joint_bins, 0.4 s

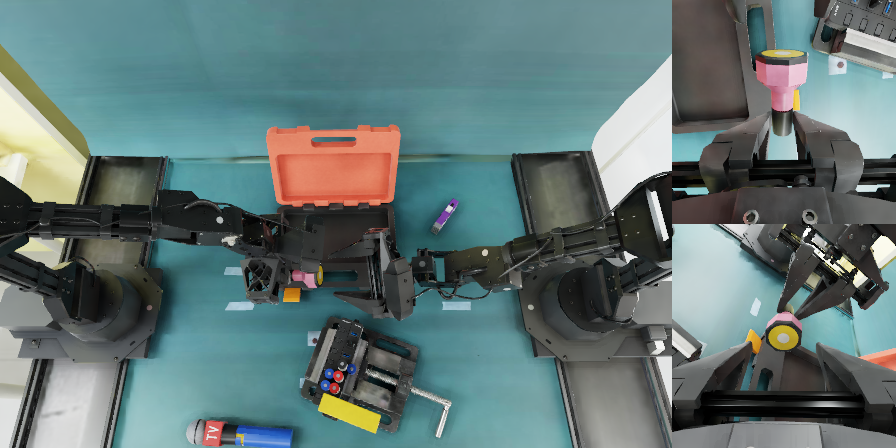R joints -4 3 45 -1 -30 -34, 35 2 152, 8 94 -32, 83 12 54, 63. L joints 9 -3 26 -4 51 14, 45 96 127, -2 -26 -97, -100 7 0, 21. Camera -202 -7 873, 42 1 -91, 0 -100 -2

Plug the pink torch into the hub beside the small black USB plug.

129 140 121 134 119 122 213 128 128 129 128 128 128 0
